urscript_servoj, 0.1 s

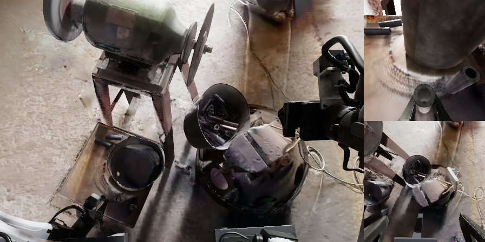R joints -13 76 99 -84 -7 -11, 274 -276 600, 51 1 -86, 1 -100 -1, 92. L joints 66 183 39 39 60 105, 166 249 41, 74 -47 -48, -52 -86 4, 21. Camera 96 -9 1099, 33 -4 -94, -6 -100 2
servoj([-0.2208, 1.3284, 1.7357, -1.4648, -0.1140, -0.1950]) # right
rq_move(0) # right
servoj([1.1584, 3.2024, 0.6759, 0.6870, 1.0532, 1.8249]) # left
rq_move(198) # left

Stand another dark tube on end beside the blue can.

servoj([1.1637, 3.2166, 0.7017, 0.6821, 1.0932, 1.8564]) # left
rq_move(255) # left
